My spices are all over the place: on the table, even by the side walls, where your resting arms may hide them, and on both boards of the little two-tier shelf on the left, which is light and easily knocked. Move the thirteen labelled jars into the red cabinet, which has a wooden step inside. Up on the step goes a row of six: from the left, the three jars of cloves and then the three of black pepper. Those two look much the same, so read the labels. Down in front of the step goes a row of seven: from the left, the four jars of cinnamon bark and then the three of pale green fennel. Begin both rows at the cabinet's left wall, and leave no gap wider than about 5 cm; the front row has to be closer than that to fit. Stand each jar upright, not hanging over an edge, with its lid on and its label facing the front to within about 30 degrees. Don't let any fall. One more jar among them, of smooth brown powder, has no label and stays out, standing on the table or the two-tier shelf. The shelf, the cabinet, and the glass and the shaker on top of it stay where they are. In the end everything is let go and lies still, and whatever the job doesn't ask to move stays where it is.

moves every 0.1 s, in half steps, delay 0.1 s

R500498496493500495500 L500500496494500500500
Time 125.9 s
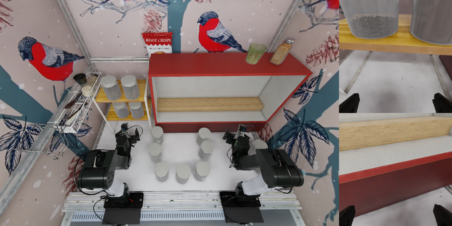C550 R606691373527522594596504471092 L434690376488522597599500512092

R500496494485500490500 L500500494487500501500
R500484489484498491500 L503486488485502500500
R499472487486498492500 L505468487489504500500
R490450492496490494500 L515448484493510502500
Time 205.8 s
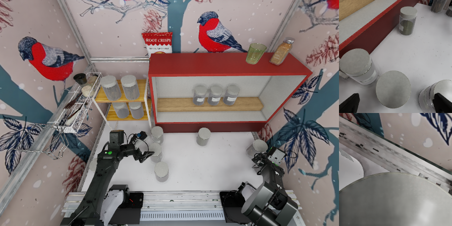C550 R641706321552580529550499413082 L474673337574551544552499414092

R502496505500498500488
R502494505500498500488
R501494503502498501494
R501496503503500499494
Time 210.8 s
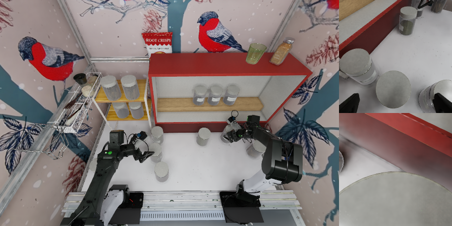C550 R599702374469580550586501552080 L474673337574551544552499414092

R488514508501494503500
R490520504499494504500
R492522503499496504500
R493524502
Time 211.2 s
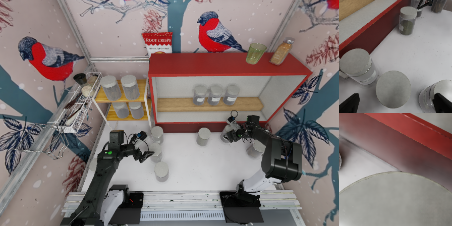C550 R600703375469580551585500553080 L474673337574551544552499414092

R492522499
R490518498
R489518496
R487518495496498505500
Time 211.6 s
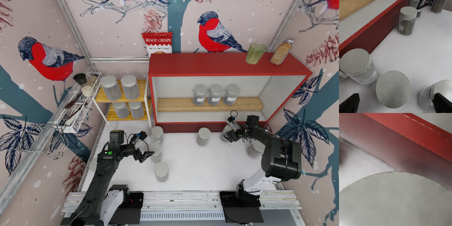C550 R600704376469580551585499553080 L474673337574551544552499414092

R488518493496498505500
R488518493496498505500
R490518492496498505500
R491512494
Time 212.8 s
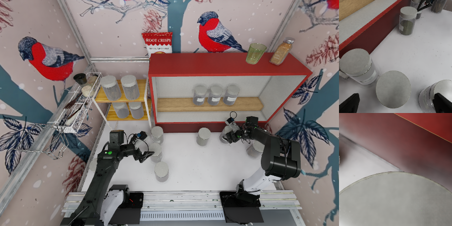C550 R599706375467580550584501554080 L474673337574551544552499414092

R500500500498500499512
R500500500498500499509
hold
hold
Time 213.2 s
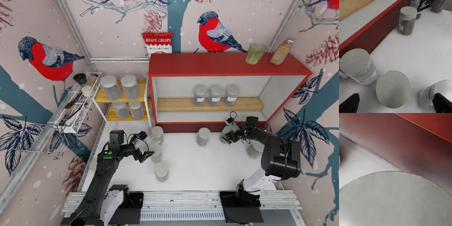C550 R599706375467580550584502554091 L474673337574551544552499414092

hold
R504482491
R509464482
R513454479
R516444481505500498500
R518446481505500498500
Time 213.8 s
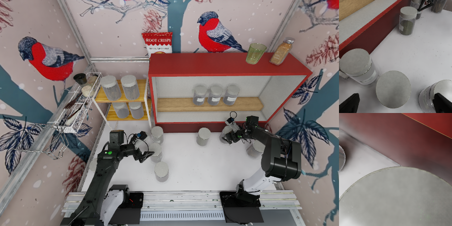C550 R598704373466581548584503554091 L474673337574551544552499414092

R517454479
R515460474
R513460468500498500500
R513454462
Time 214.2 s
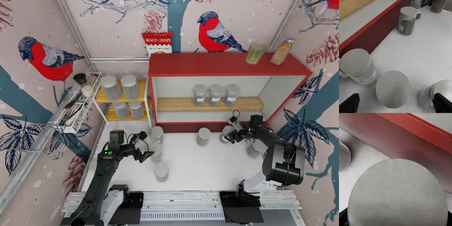C550 R600699371466581548584503554091 L474673337574551544552499414092

R513450458499496502500
R523434464504500501500
R531422469508506501500
R529434475512518503500
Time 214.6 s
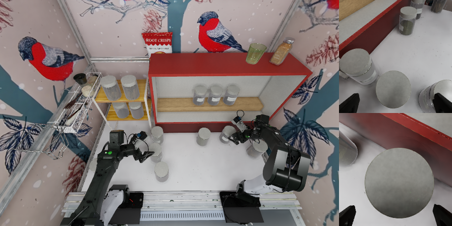C550 R603692366466581548584504553091 L474673337574551544552499414092

R520450476510526506500
R509464484517534507500
R502476494520542508500
R501480498526548506500
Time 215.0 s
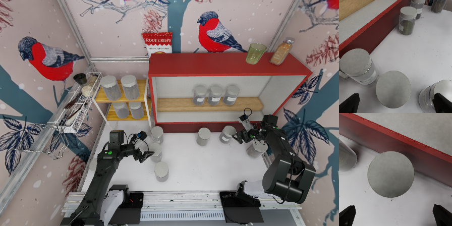C550 R606685363472576558591502542091 L474673337574551544552499414092

R504476506531554504500
R505474509533556503500
R512472509535560503500
R514472508538560502500
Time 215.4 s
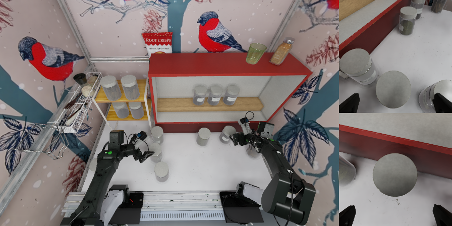C550 R602684362482569570597501525091 L474673337574551544552499414092

R515474506540560501500
R512474503541556499500
R512472503543556500500
R512472503545554501500
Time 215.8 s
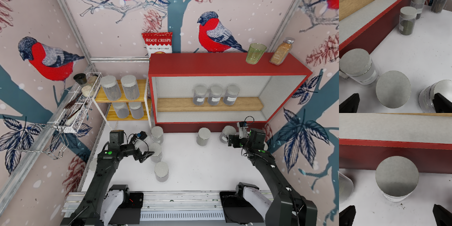C550 R598685360498558581600499503091 L474673337574551544552499414092

R513472501545554501500
R518480503537548500500
R524482505530540499500
R529482507526534500500
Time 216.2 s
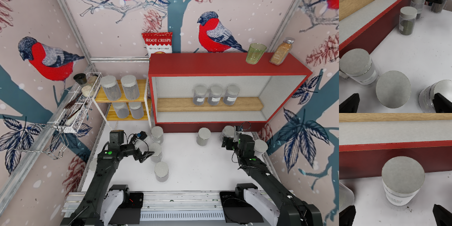C550 R594687359511548587599499489091 L474673337574551544552499414092

R524488505520528497500
R518492503518522498500
R514494501516520498500
R515496500515518500500
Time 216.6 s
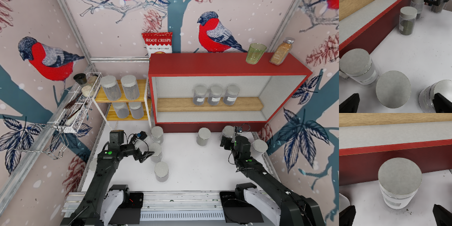C550 R594688360516546588598498483091 L474673337574551544552499414092

R515494500513518499500
R517490500513516499500
R519486501513514501500
R520484499513512501500
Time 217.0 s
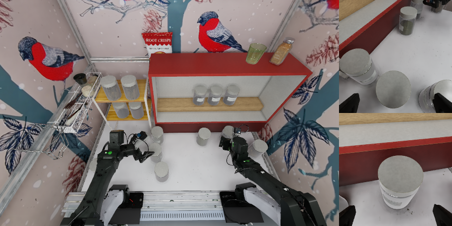C550 R594689360519544588598498480091 L474673337574551544552499414092

R518486498511512500500
R518488498511512500500
R518488498511512500500
R513488499509510499500
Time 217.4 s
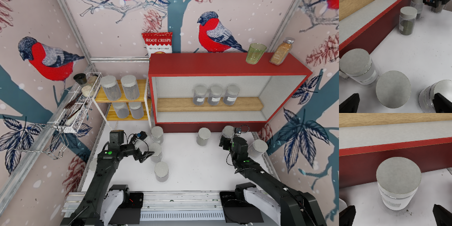C550 R595689360521543588597498478091 L474673337574551544552499414092

R511488500506506500500
R506490500506504500500
R502494501
hold
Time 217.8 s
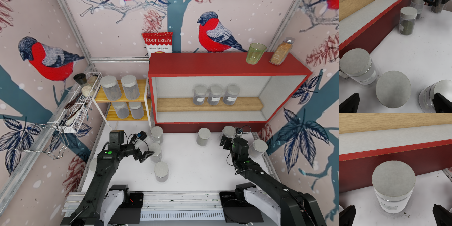C550 R596688360524539589597499474091 L474673337574551544552499414092

hold
hold
R498504499
R498504499
hold
R498504499
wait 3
R498506516504496500500
R499508536509494499500
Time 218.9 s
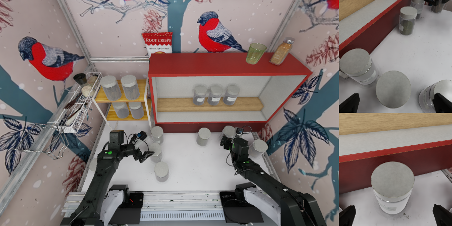C550 R596688360524539589597499474091 L474673337574551544552499414092

R500518543508494501500
R504518545509494499500
R506504545513496501500
R506494550515496500500
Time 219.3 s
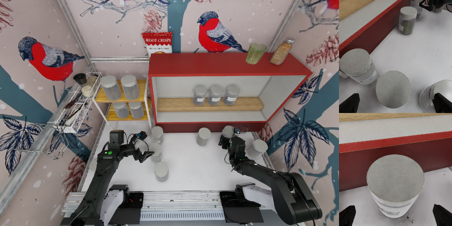C550 R597696365523542588597499475091 L474673337574551544552499414092

R504490549515496500500
R505484552515496500500
R505482553515496500500
R505484552515496500500
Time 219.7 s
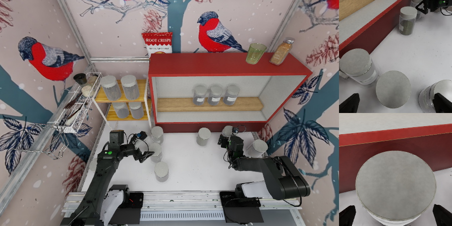C550 R598700370523541588597499475091 L474673337574551544552499414092

R506494545512496498500
R505500541510496497500
R508506540505496498500
R509512538503498499500
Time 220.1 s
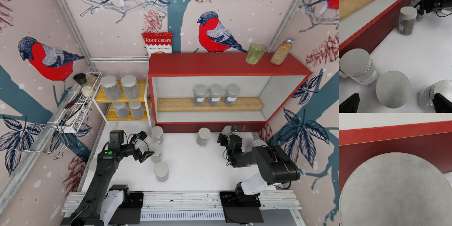C550 R598704373523541588597499475091 L474673337574551544552499414092

R507510524
R503508508501498498500
R503498503
R503494503
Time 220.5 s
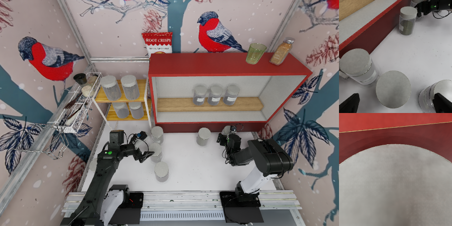C550 R599707375523542588597499475091 L474673337574551544552499414092

R501496503503498499494
R503496503501498498494
R503496503501498498488
R501498503500498500488
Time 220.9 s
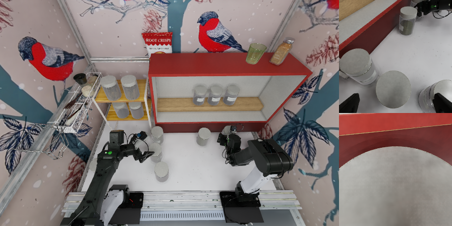C550 R599707375523542588597499475082 L474673337574551544552499414092

R501498503500498500488
R499498502500500500488
R499498502500500500494
R499498502500500500494
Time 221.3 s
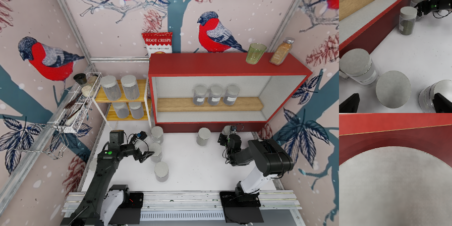C550 R599707375522542588597499476080 L474673337574551544552499414092

R500486506500500500494
R500472511498500499504
R500452511502500501500
R499434508506502500500
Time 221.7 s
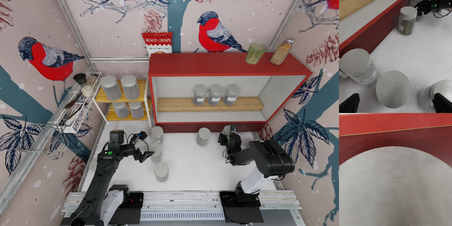C550 R599705376522543588597499476080 L474673337574551544552499414092

R500448504506502500500
R500472504
R503492503
R502494505
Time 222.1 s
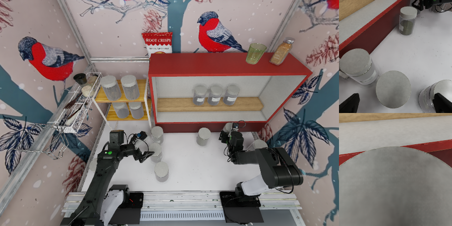C550 R599699376522541588597499476080 L474673337574551544552499414092

R502488507
R501484509
R501484509506502500500
R502486507
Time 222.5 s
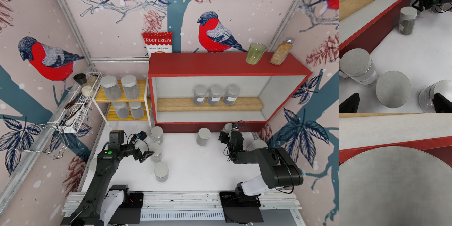C550 R599700376522542588597499476080 L474673337574551544552499414092

R503490503
R503492503
R503492503
R501492503
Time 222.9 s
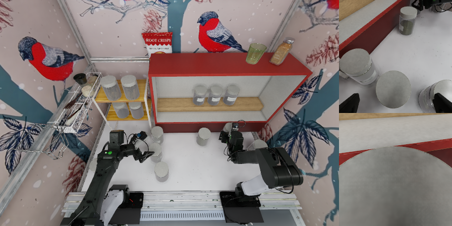C550 R600699376523541588597499476080 L474673337574551544552499414092

R501492503
R499494502
hold
hold
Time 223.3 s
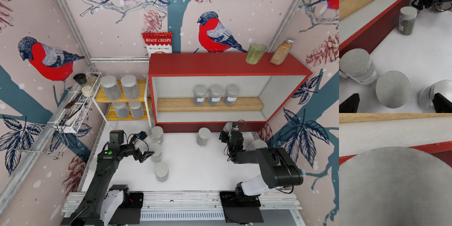C550 R600698377523540589597499475080 L474673337574551544552499414092

hold
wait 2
R488490487491496501500
R477480476483492500500
R465458473486486499500
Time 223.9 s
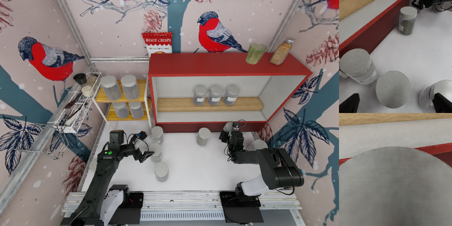C550 R599695376523540589597499476080 L474673337574551544552499414092

R454454475487482499500
R449466477484480498500
R445472480481478499500
R441470485484478498500
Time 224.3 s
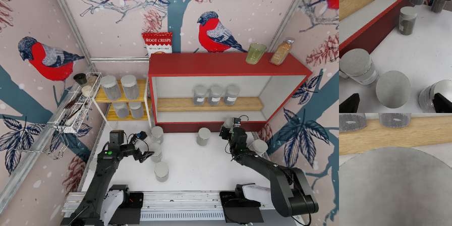C550 R593681375516536592598501483080 L474673337574551544552499414092

R440466489486478499500
R436466494488480497500
R434466498490482498500
R428474504490482498500
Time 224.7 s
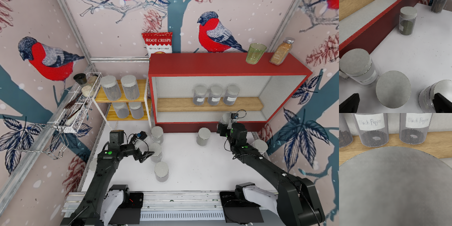C550 R583670375507535593600501493080 L474673337574551544552499414092

R424482508488482497500
R421490514488484497500
R419498520487484495500
R420508522487484495500
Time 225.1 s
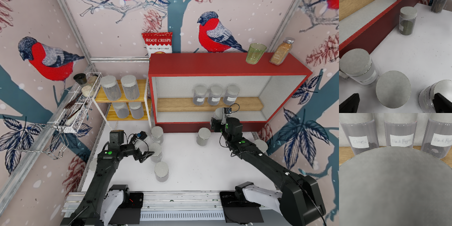C550 R570662378497535594600501503080 L474673337574551544552499414092

R422506523487484495500
R424506524489484496500
R421504525489484496500
R419506524489484496500
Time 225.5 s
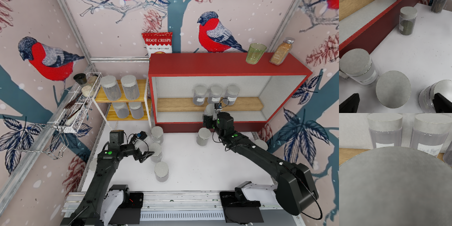C550 R558659383489536593599501512080 L474673337574551544552499414092

R417508525489482496500
R416512522489482496500
R414514522490480494500
R410514520490478494500
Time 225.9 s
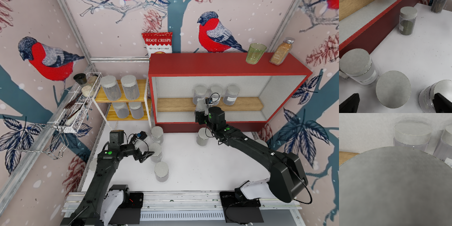C550 R545656388482536591598501519080 L474673337574551544552499414092

R409514522490478492500
R409514522490478492500
R410516520490478492500
R410520520488476491500
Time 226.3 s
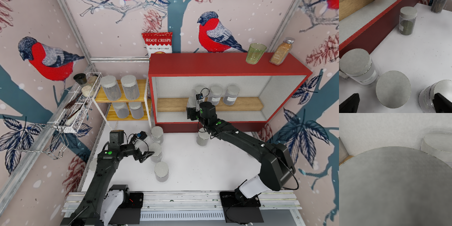C550 R534653392475536590596501526080 L474673337574551544552499414092

R410522520488476491500
R410524520488476491500
R408526520489476489500
R409528522489478489500
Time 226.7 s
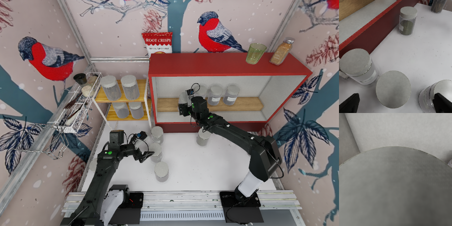C550 R520650398467536587594501535080 L474673337574551544552499414092

R411528525489478489500
R418534532487480489500
R425538537487482489500
R443544553487488489500
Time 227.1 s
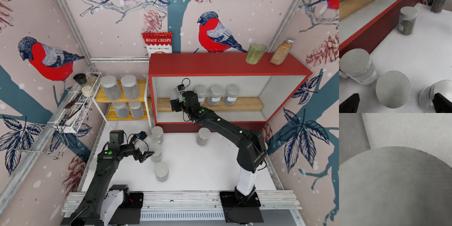C550 R509648404462536585591501541080 L474673337574551544552499414092

R458550563487492489500
R462556569489494489500
R466560564489494489500
R477562547489496489500
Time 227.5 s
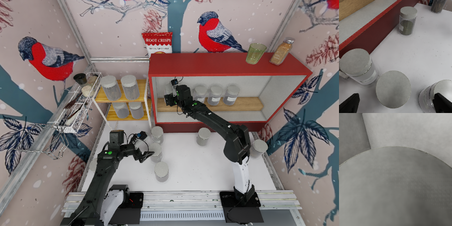C550 R501648415460535584590501543080 L474673337574551544552499414092

R483564538489496489500
R481562531490494492500
R479556532492494493500
R484558530492494493500
